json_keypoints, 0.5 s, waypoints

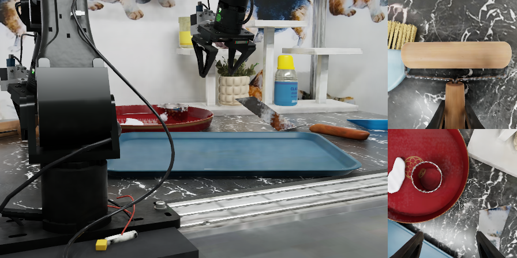R 442 -79 125, 35 5 -94, 19 -98 1, 73. L 476 292 16, 34 21 -92, 50 -87 -1, 23. Camera -454 385 187, 89 -41 -18, -42 -91 0
{"right": {"points": [400.2, -85.8, 237.3, 433.5, -33.8, 124.4, 450.9, -125.0, 125.7]}, "left": {"points": [435.8, 267.3, 126.2, 487.2, 273.4, 15.8, 465.6, 311.0, 16.3]}}

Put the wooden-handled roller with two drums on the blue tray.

{"right": {"points": [295.4, -216.5, 268.9, 299.0, -179.9, 149.4, 318.7, -247.4, 150.0]}, "left": {"points": [272.7, 178.3, 195.0, 318.0, 167.1, 83.9, 318.8, 187.1, 84.1]}}
